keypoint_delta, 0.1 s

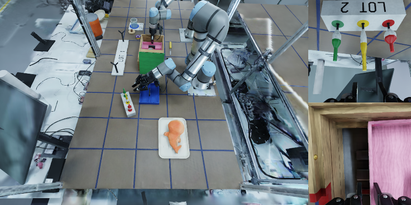R 11 926 1251, 0 100 6, -4 6 -100, 17. L -116 790 554, -81 49 -31, 36 0 -93, 33. Camera 1014, 3 87 48, 100 -3 0

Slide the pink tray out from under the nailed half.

R499500505500500500500500509 L500500500498500504502500496
